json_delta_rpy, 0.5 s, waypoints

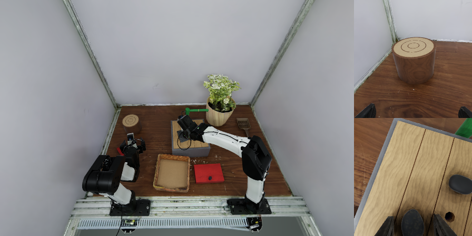R 371 22 134, 54 21 -82, 37 -93 0, 49. L 349 339 108, 94 26 -21, 24 -97 -9, 94. Camera -121 62 873, 65 0 -76, -1 -100 -1

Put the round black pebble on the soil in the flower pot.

{"right": {"position": {"x": -0.8, "y": 0.3, "z": 4.4}, "rotation": {"roll": 0.4, "pitch": -0.1, "yaw": 0.2}, "grip": 0.04}, "left": {"position": {"x": 0.1, "y": 0.0, "z": 0.2}}}
